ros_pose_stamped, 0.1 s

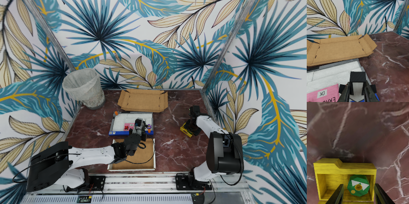R 304 -348 37, 15 -14 -98, -68 -74 0, 48. L 289 -8 156, 92 -30 -26, -31 -95 0, 20. Camera -38 -64 798, 62 -1 -78, -1 -100 1
right_pose: {position: {x: 0.3041, y: -0.3482, z: 0.0368}, orientation: {x: 0.927, y: -0.361, z: 0.096, w: 0.036}}
right_gripper: {position: 0.0480}
left_pose: {position: {x: 0.2892, y: -0.0080, z: 0.1563}, orientation: {x: 0.783, y: -0.125, z: 0.602, w: 0.095}}
left_gripper: {position: 0.0197}

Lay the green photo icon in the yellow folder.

right_pose: {position: {x: 0.3035, y: -0.3481, z: 0.0660}, orientation: {x: 0.927, y: -0.361, z: 0.096, w: 0.036}}
right_gripper: {position: 0.0473}
left_pose: {position: {x: 0.2893, y: -0.0079, z: 0.1563}, orientation: {x: 0.783, y: -0.125, z: 0.602, w: 0.095}}
left_gripper: {position: 0.0144}
